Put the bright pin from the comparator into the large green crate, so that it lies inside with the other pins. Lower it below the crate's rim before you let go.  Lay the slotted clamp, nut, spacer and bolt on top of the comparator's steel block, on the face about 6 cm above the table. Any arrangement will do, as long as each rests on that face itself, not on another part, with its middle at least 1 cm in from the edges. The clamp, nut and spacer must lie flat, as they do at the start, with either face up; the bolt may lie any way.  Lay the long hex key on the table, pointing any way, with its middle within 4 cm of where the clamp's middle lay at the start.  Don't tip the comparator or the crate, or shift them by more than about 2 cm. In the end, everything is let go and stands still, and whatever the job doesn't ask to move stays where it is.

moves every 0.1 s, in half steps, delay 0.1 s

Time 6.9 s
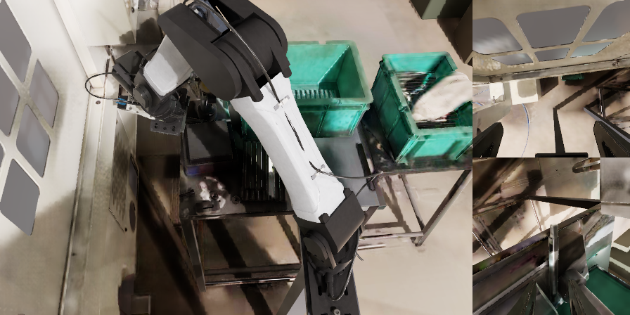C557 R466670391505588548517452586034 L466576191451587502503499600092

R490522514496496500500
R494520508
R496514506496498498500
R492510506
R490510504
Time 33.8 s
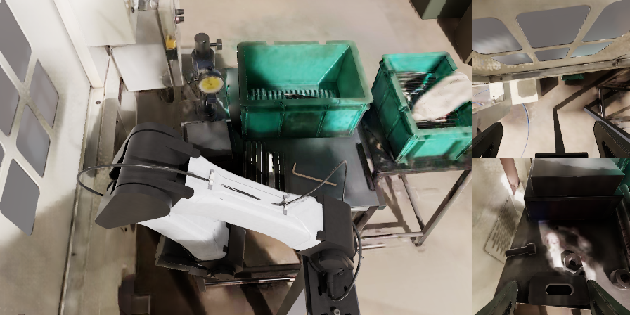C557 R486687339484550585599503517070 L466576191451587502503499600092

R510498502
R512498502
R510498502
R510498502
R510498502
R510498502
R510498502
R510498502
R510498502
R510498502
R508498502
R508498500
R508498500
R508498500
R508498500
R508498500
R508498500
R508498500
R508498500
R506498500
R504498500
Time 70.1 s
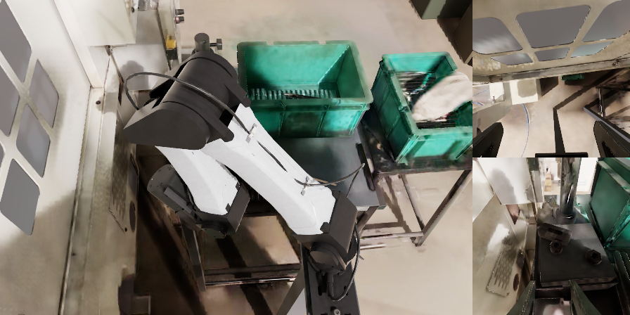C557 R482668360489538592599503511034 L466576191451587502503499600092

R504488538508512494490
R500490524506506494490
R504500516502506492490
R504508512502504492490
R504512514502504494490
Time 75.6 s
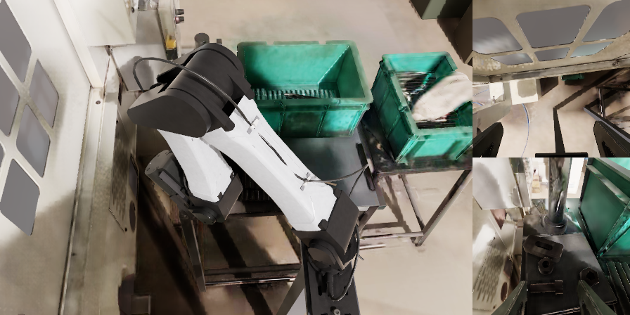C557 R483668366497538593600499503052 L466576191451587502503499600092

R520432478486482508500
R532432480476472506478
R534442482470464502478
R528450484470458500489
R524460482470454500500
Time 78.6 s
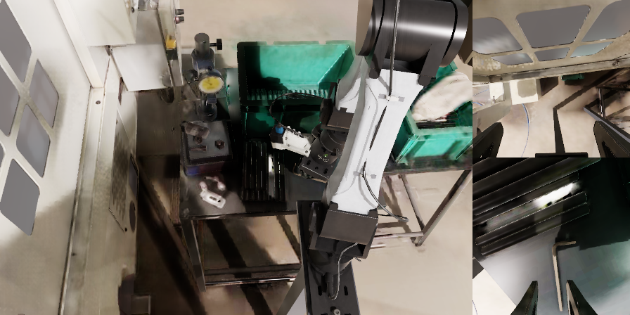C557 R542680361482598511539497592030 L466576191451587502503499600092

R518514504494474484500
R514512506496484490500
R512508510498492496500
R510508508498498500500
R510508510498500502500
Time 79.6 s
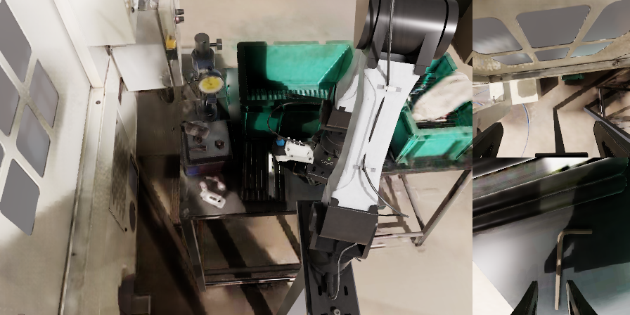C557 R546685360490599503529500596030 L466576191451587502503499600092

R494496514504500508500
R494496514504500508500
R494496514504500508500
R494496514504500508500
R494496514504500508500
R494496512504500506500
R496496510
R496496510
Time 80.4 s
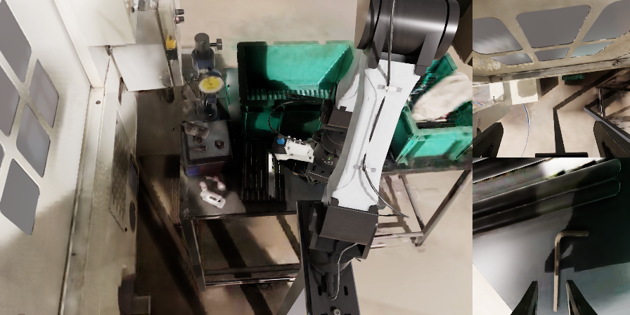C557 R545685360488599504530500596030 L466576191451587502503499600092

R496496510
R496496510
R496496510
R496496510
R498496508
R498498506
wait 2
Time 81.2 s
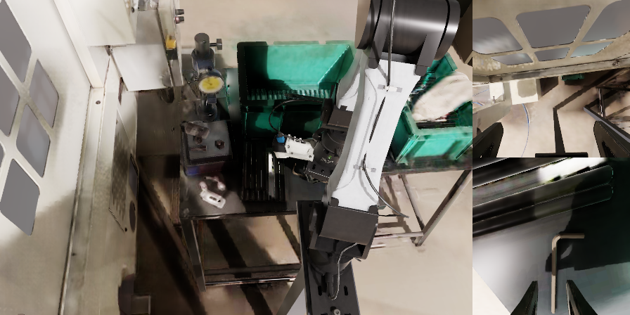C557 R545685361487599505530499595030 L466576191451587502503499600092

hold
R496506502498496500500
R492512502
R490518500496494500500
R490514498
R490512504498496500500
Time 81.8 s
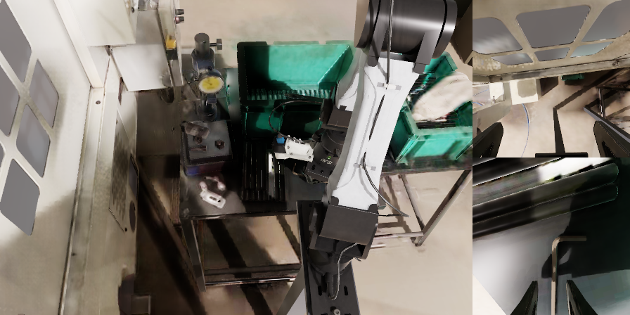C557 R545687361486599503529501596030 L466576191451587502503499600092

R490512506498494500500
R490514506498494500500
R494508502498496500500
R498502500500498500500
R498502500500498500469
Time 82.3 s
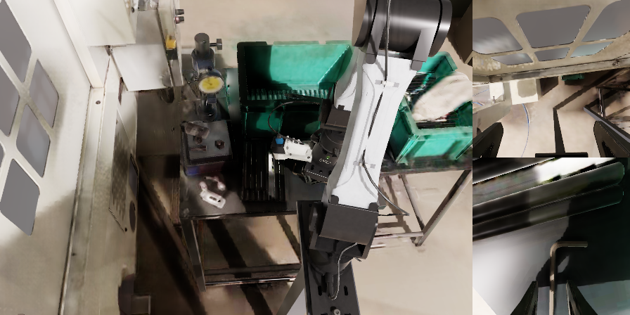C557 R545688362486599502529502596030 L466576191451587502503499600092

R498504500500498500469
R496504500500498500492
R496502500
R496502500
R496502500
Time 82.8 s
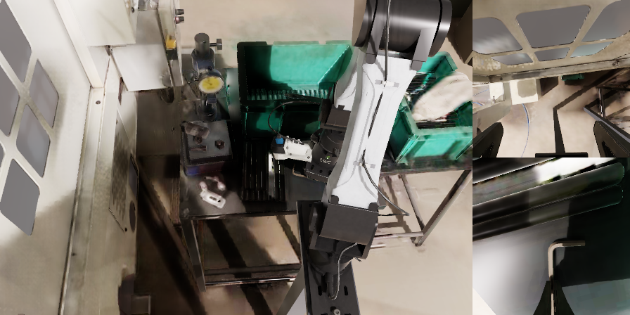C557 R545688362486599502528502596004 L466576191451587502503499600092

R496502500
R496502500
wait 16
R498478496
R498452494
R478430492502498500496
R462414498510496498496
R438434488510492500496
R428456475510494502496
R428474469506496504496
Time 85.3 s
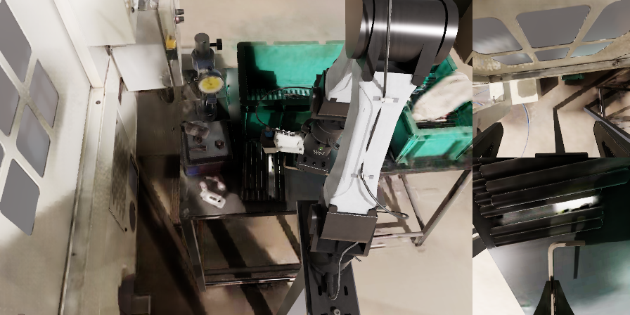C557 R536677360486599503520500598004 L466576191451587502503499600092

R428480469506496504496
R426480477508498504496
R428482475506498506496
R428484475506498504496
R426486475508498502496
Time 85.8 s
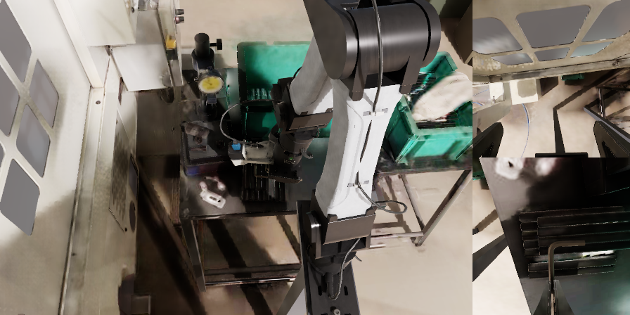C557 R520675354483598504508497600004 L466576191451587502503499600092

R436488478508500500496
R440492482506504500496
R438496486506504500496
R432498485506502500496
R430500485504502500496
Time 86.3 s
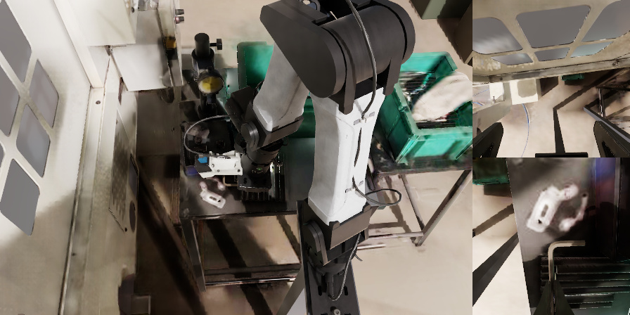C557 R503675348480598506497494600004 L466576191451587502503499600092

R428498489506502500496
R430496495508502502496
R442512498504504498496
R456526500500506494496
R474526504498508494496
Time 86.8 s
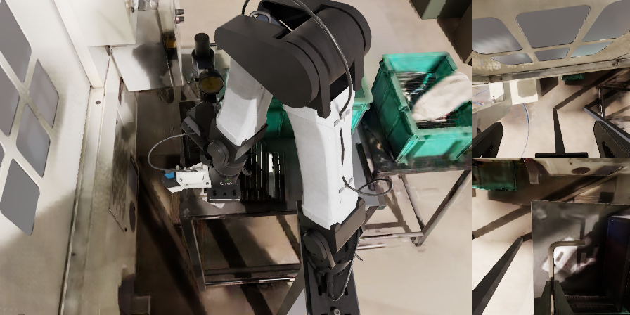C557 R488678343479598504489493599004 L466576191451587502503499600092

R490524508498508492496
R498524510498508492496
R500524508498506490496
R502516508500506492496
R502510508500506494496
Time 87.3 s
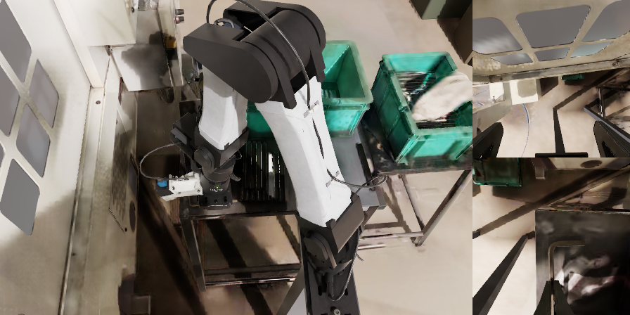C557 R485685342484599500489499599004 L466576191451587502503499600092

R504510506500506494496
R504512506498506492496
R506510504498506492496
R498504504500504498496
R492498504500502502496
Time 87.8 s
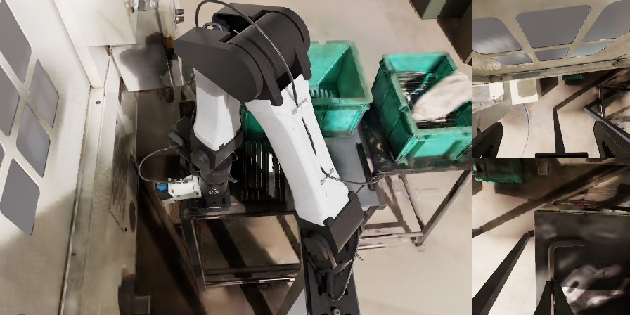C557 R485688342487599497489501599004 L466576191451587502503499600092

R494496504
R494496504
R496496504
R496494504
R496494504
R496494506
R496494506
R496496506
R496494506
R496494506
R496494506
R496494506
R496496506
R496494506500502500522
R498496504500502500522
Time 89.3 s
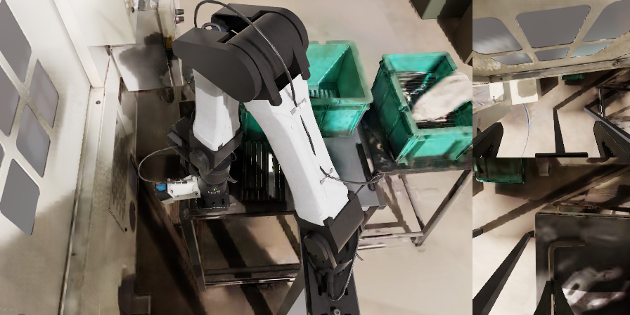C557 R485688342487599497488502599007 L466576191451587502503499600092

R500496502500502500515
hold
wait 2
R498482504502502502500
R494468508
R496442510
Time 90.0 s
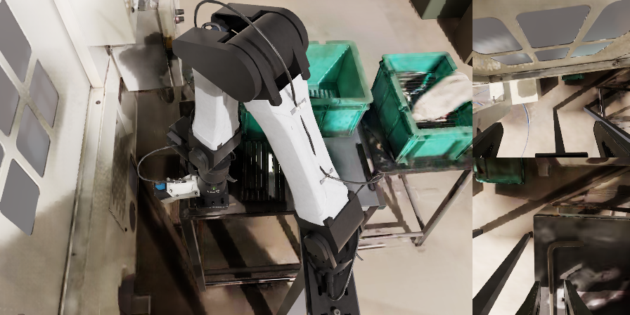C557 R485688342487599496488502599025 L466576191451587502503499600092

R496420514506502506500
R496414516508502508500
R506422510504502506500
R514444502
R514456504
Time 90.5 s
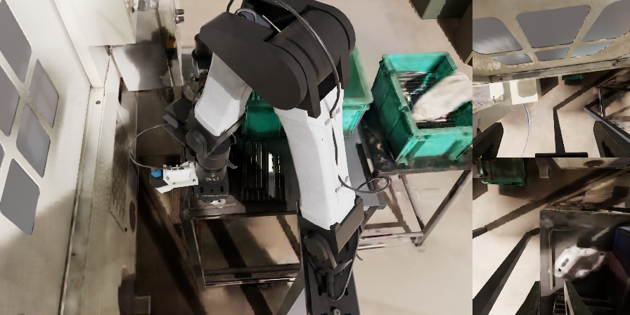C557 R485675342487599496488502599025 L466576191451587502503499600092

R512472506
R510482504
R510490504
R510492502
R510490502
R510490502
R510492502
R510490502
R512492502
R510492502
R512492502
R510490502
R510490502
R510490502
R510490504
R510490502
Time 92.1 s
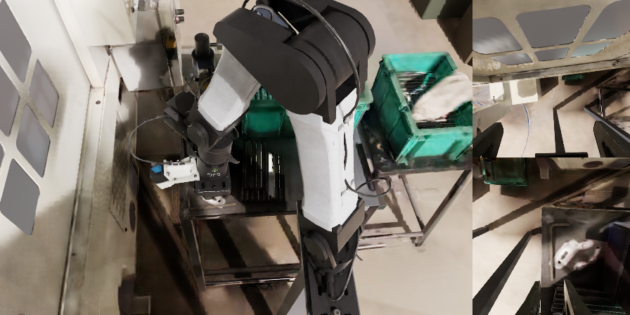C557 R485671342486599496488502599025 L466576191451587502503499600092

R508494502
R508496500
R508496502
R506496502
R506496502
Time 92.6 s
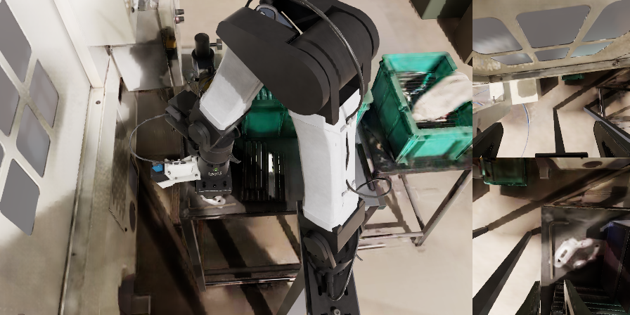C557 R486671342486599497489502599025 L466576191451587502503499600092

R506496502
R506496502
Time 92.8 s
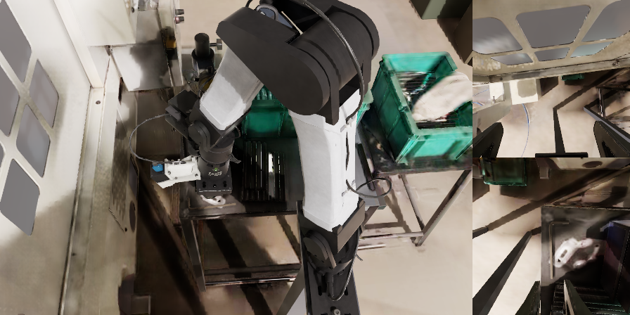C557 R486671342486599497489502599025 L466576191451587502503499600092

done
